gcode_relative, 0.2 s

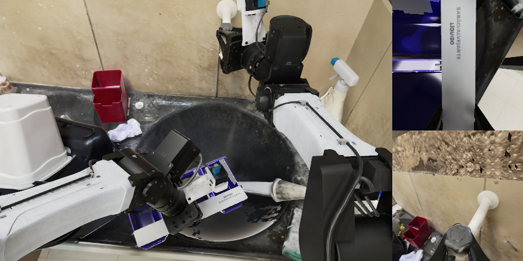R 509 -49 329, 83 55 -6, 55 -83 -9, 25. L 207 -3 79, 16 -37 -91, -87 -49 5, 36. Camera -72 -35 691, 64 6 -76, 9 -100 0

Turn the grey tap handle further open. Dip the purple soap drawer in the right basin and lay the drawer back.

T1 G91 G1 X-0.1 Y-0.1 Z-0.4 A-0.2 B0.0 C-9.5 S0.0
T2 G91 G1 X-22.8 Y7.6 Z-16.6 A0.7 B-1.1 C-4.5 S0.0
